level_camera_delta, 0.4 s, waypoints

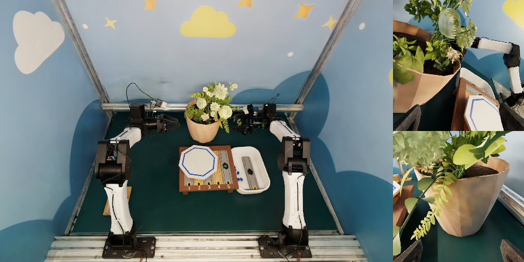R 224 755 692, -97 17 18, 19 4 98, 91. L -87 683 619, 99 6 15, 16 -56 -81, 89. Camera 890, 1 77 64, 100 -2 0

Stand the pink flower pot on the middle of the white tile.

R493500521504498508501 L489533558540502508502
